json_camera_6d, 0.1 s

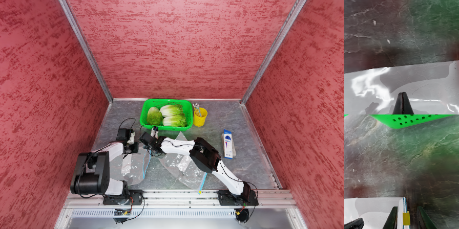R -152 196 940, -33 10 94, 92 25 30, 26. L -248 227 924, 11 28 95, 99 -10 -8, 0. Camera 882, 1 -63 -78
{"right": {"position": [-0.152, 0.196, 0.940], "rotation": [0.205, -0.963, 0.173, 0.921, 0.250, 0.298], "gripper": 0.026}, "left": {"position": [-0.248, 0.227, 0.924], "rotation": [-0.071, -0.955, 0.289, 0.992, -0.098, -0.082], "gripper": 0.000}}

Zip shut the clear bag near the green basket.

{"right": {"position": [-0.152, 0.196, 0.940], "rotation": [0.205, -0.963, 0.173, 0.921, 0.250, 0.298], "gripper": 0.023}, "left": {"position": [-0.247, 0.242, 0.924], "rotation": [-0.065, -0.943, 0.325, 0.991, -0.099, -0.088], "gripper": 0.000}}
